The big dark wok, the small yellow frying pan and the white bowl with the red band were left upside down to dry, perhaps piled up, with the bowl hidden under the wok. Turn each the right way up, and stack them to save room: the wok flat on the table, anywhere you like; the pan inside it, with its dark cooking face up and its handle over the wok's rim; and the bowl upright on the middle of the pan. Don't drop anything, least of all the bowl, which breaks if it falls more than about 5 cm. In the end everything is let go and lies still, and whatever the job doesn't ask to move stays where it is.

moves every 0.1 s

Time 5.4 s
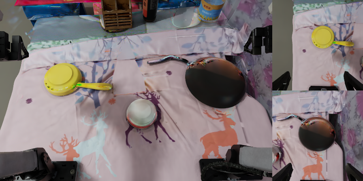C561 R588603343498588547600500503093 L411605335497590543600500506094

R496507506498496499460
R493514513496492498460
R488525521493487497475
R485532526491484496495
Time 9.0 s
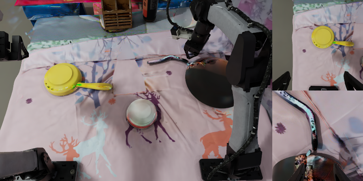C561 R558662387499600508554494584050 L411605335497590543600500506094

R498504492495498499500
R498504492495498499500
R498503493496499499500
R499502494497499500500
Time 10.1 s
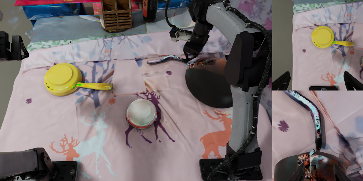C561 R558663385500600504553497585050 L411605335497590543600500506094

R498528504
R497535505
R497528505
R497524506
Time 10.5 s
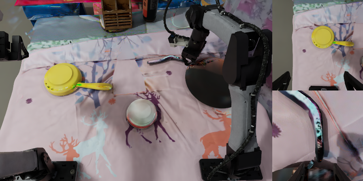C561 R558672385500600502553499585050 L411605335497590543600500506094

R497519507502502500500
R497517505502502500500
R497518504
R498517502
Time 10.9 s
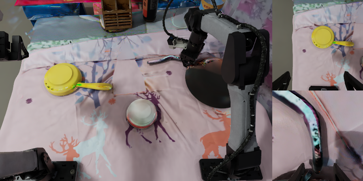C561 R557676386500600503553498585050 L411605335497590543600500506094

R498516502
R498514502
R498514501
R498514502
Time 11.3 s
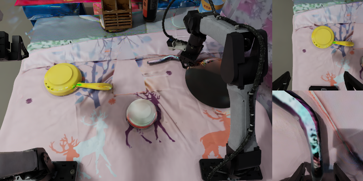C561 R557679386500600503553497585050 L411605335497590543600500506094

R499514501
R499512500
R499511500
R499512499
R499512499
R499512499
R499512499
R499512499
R499511499
R499512499
R499512499
R499512499
R499511498
R499511499
R500505499499501500460
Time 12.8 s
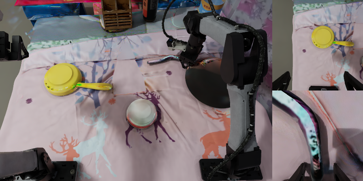C561 R557679386499600503554498584041 L411605335497590543600500506094

R500498499499502500460
R501498501500501499469
R502498504501502499482
R502499504501502499483
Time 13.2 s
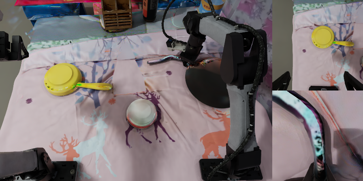C561 R556679386499600502553499584019 L411605335497590543600500506094

R502499504501502499483
R502499504
R502499504
R501499504
R501499503
R501499503
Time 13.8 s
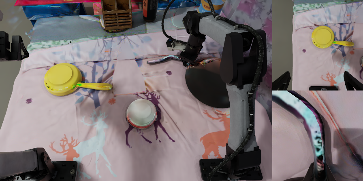C561 R556679386499600502554499584019 L411605335497590543600500506094

R501499503
R501499503
R501499503
R501499503
R501499502
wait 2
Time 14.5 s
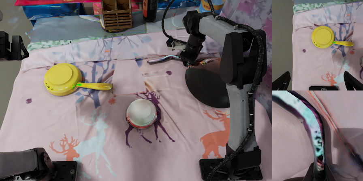C561 R557679386500600502554498584019 L411605335497590543600500506094

hold
R500490500503500503490 L500500500500500500462
R499482501506500506490 L500500500500500500462
R497469503510500510490 L500500500500500500478
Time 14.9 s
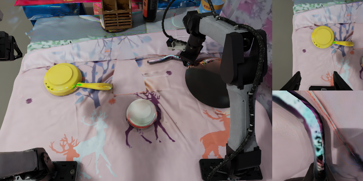C561 R557679386499600504555497584019 L411605335497590543600500506057

R494456506513499513490
R489443513516499517490 L506501503500501498500
R483430518519498520490 L512502505501502497500
R481435516517497517490 L511502505501502497500
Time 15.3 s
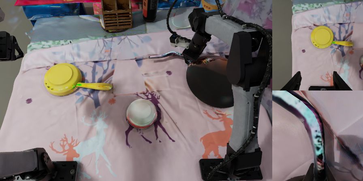C561 R558674388492599510558496581019 L412605335498590543600499505056

R473434519518495517490 L516503508501502495500
R468435521519493516490 L520502510502503493500
R459437521520490514490 L528503513502504490500
R461439521519490513490 L522503511501503492500
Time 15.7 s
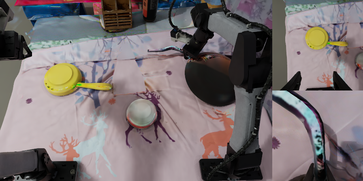C561 R555670390487598515559496581019 L418606338504590544600495501056

R464440519519490512490 L513501508501501494500
R459437521521489511490 L517502509501502493500
R467440519520490510490 L514501507501502494500
R457439518521487508490 L524502510500504491500
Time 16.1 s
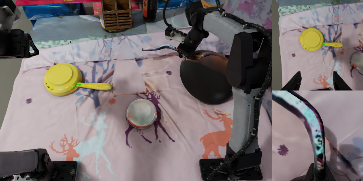C561 R548668390485597517556494583019 L421607339509589544600490499056

R462441518520488508490 L518502509500503493500
R454440518522485507490 L526502511500504491500
R463440518522487507490 L519500509500502493500
R471441519521489507490 L514499507500502494500
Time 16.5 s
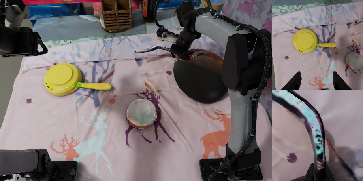C561 R540667390483597519550492586019 L427608342516589543599485495056

R465440519522487506490 L518500508499503492500
R456440518524485504490 L527499511499505490500
R459441517524485504490 L525497510500504491500
R464441517522487505490 L518494508501502493500
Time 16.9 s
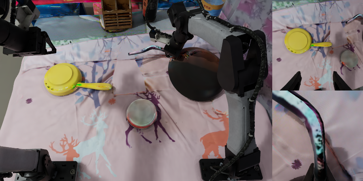C561 R533667389484596523544486589018 L432610344523589539597478492056

R461440517523485506490 L520491509501503492500
R456439518525483505490 L528491511500505490500
R461439519524485505490 L525493510500504491500
R466440518523486506490 L517494506500502493500
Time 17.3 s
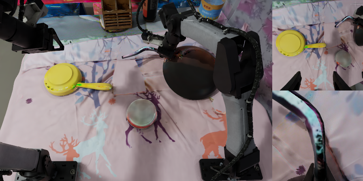C561 R526666388485595526538481591018 L438610346529588537596473489056

R474441519521488508490 L509493504502501495500
R468439519523486507490 L517492507501503493500
R454437518526483506490 L528492510499505490500
R457437518526483506490 L525493509499505491500
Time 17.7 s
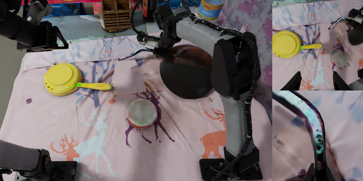C561 R522666388485595528533478592018 L442610348534587535594468487056

R462437518524485508490 L517494506500503493500
R473438521522488509490 L509493503501501496500
R467436520526487509490 L518492505500503493500
R469436521526487509490 L516492506500503494500
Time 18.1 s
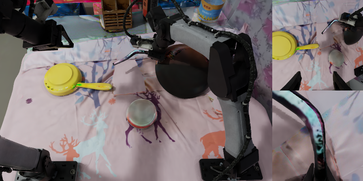C561 R517665385484594529526475593018 L446610349538586533592465486056

R472437522525488509490 L514493505500502494500
R474438524524489510490 L508494503501501496500
R463437521527486509490 L517493505500503493500
R464437522526486509490 L517493505500503494500
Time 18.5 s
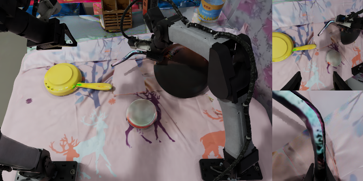C561 R514665385484594531523473593018 L448610349541585532591462485056

R466437522526487509490 L515493505500503494500
R470437524524488510490 L509493504500501496500
R476437526523491511490 L506492503501501497500
R478438526523491511490 L505492503501501497500
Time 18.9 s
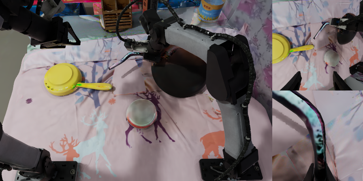C561 R512664384484593533519471594018 L450609350543585531590460484056

R464435520528485511490 L517494505499503494500
R465437519527486510490 L517496504499503494500
R456442510528482508490 L525499505497505492500
R455451499528480506490 L530499507496505491500
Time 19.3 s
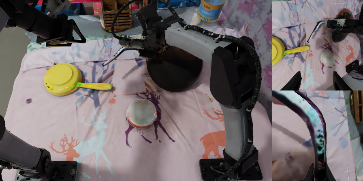C561 R504656384475587543511458590018 L455609352549583528587455481056

R458458487528479504490 L536498510496507489500
R464458479529478505490 L540497511496507487500
R467454480530478508490 L540497510496507487500
R474451480531479512490 L540495510497507486500
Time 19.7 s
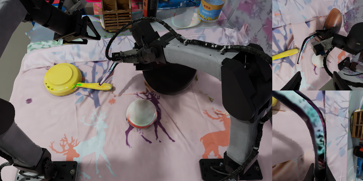C561 R498654371468581549491446584018 L467610356559578520580445478056

R478450480531479514490 L541494510497507486500
R480454493527484513490 L529494507498505489500
R482456491526483514490 L529494507498505489500
R484457486526482515490 L530494507497505489500
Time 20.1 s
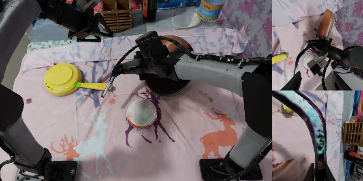C561 R498650362457572555484434573018 L476610358568572514573436475056

R486458488523484514490 L525494506498504491500
R489461482522482515490 L529496506497505490500
R492464479522481514490 L530497506497506489500
R492467483520483513490 L525496506498505491500
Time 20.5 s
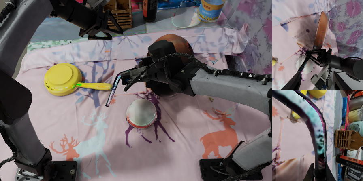C561 R500645353443560556482425563018 L485610360574566508566429474056

R496470480520482514490 L528498505497506490500
R501471478520481515490 L530497504497506489500
R500473481518483513490 L524496504498505491500
R505474479517482514490 L527498503497506491500
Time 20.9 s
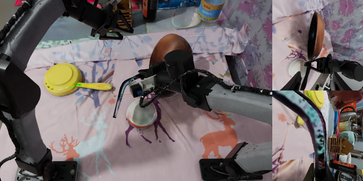C561 R503641346431549554482417553018 L492610362579561502559424473056

R510476478516481515490 L529498503497507490500
R508479481515483513490 L524498503497505491500
R512481478514482513490 L527502501496506491500
R514484478514482513490 L528502500496507490500
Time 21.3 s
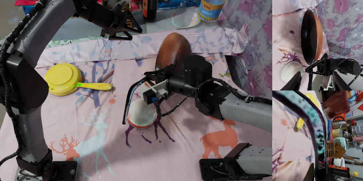C561 R508636340420535548488411544018 L500611363584555496552419473056

R512486480512484511490 L523500501498506491500
R512488481511484509490 L525502499497507491500
R510491483510485508490 L523501499497506491500
R509492484509487507490 L521501499498506492500
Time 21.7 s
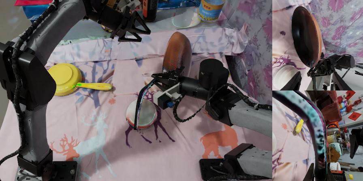C561 R513634337412524542493408539018 L507613363587549490544415472056

R504494486508490505490 L520502498498506493500
R499495490507492502490 L517501499498505493500
R498496492507493501490 L516500499499505494500
R498496493506494501490 L513500499499504495500
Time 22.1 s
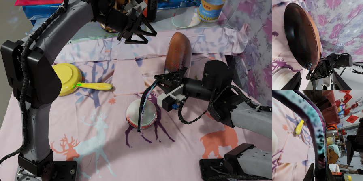C561 R514634335411522540494408538018 L511615362588545485539412472056

R498496493506494501490 L512500499499504495500
R498496493506494501490 L511501499499503495500
R498495494506495502490 L511501499499503495500
R498495496505497502490 L511502499498503495500
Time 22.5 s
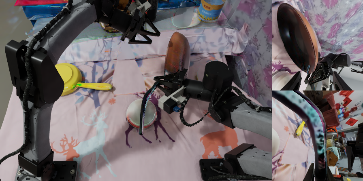C561 R514634334409521537493407535018 L514614362589542483536411471056

R498494499504498501490 L509504498498503497500
R498494501 L506506499497503498500
R499494502 L503505500498502499500
R499494502 L502502500
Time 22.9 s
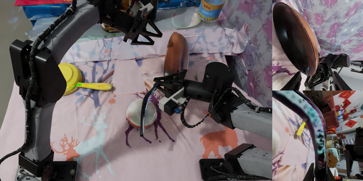C561 R514634333409520535492406534018 L516616362590540481535410472056

R499494503
R499494503 L501499498
R499495503
R500495503
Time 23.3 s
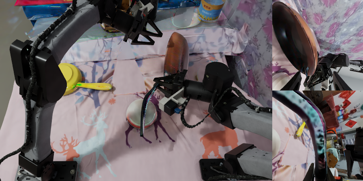C561 R514634333409520535492406534018 L516615362590539480534410472056

R500495503
R500495503
R499495503
R499495503
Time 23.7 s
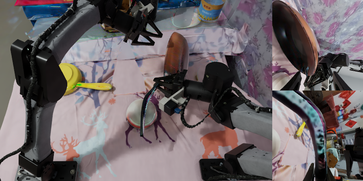C561 R514634333409520535492406534018 L516615362590539480533410473056

R500495503
R500495503
R500495502
R500495502
R500495502
R500496502
R500496501
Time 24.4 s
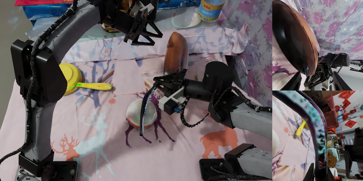C561 R514633333409520535492406534018 L516615362590539480533410472056

R500497501
hold
hold
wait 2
L508506501497499499500
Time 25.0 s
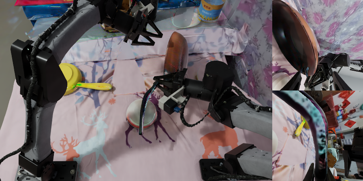C561 R514633334409520536493406533018 L516615362590539480533410472056

L516513501493499497500
L524519499491499497500
L526521498490499498500
L522516500492499498500
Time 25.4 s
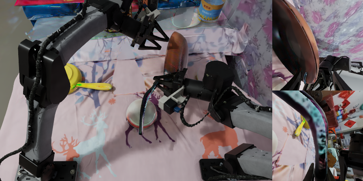C561 R514633334409520536493406533018 L523619360591536477531408477056

L519512501495498498500
L515511501496498499500
L513510501497498500500
L512508500
